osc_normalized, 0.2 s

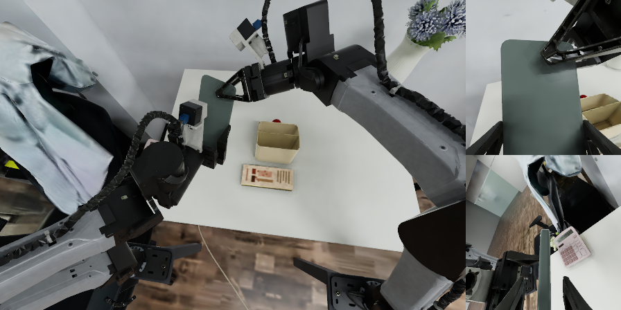R 377 85 279, -14 95 -29, 66 -13 -74, 40. L 323 115 234, 94 -24 -24, -26 -96 -6, 82. Camera 97 12 614, 38 10 -92, 12 -99 -6

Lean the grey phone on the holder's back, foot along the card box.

[0.001, -0.001, -0.001, 0.007, 0.002, 0.007, 1.00, 0.000, 0.002, 0.002, 0.000, -0.004, 0.001, 0.11]
